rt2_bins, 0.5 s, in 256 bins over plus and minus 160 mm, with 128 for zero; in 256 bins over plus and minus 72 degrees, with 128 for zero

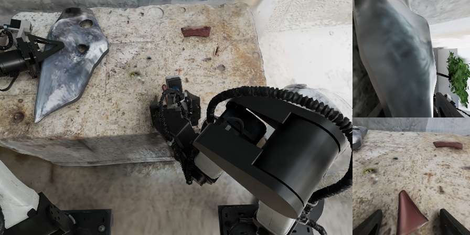R 316 -22 12, 90 16 -41, 17 -99 -1, 78. L 443 277 42, 45 -85 -29, 0 -32 95, 59. Camera 40 -20 617, 34 -2 -94, -3 -100 1

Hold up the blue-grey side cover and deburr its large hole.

0 128 128 128 128 127 127 45 128 128 128 128 127 128 98
